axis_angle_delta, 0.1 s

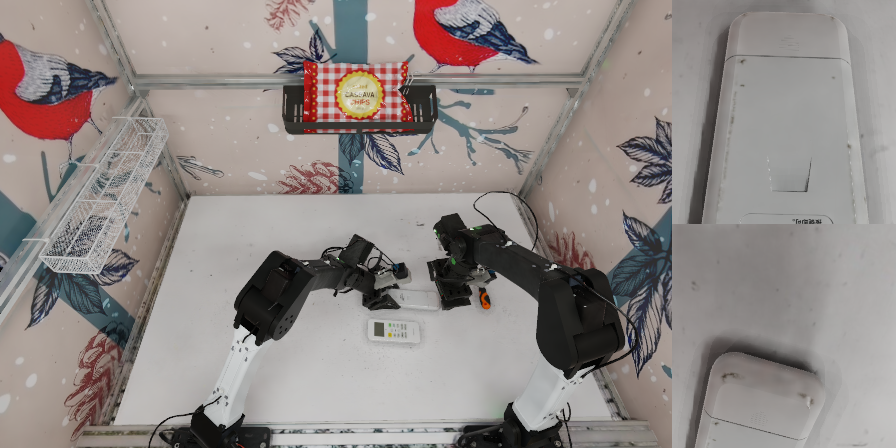R 326 -203 68, 6 8 -100, -98 -18 -7, 79. L 346 -96 14, -8 -80 -59, -100 8 3, 55. Camera -126 70 885, 64 -1 -77, -1 -100 0

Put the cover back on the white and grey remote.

right position: 0.6 0.2 2.2; rotation: 0.16 -0.73 0.67 9.3; gripper: 8.0
left gripper: 4.2
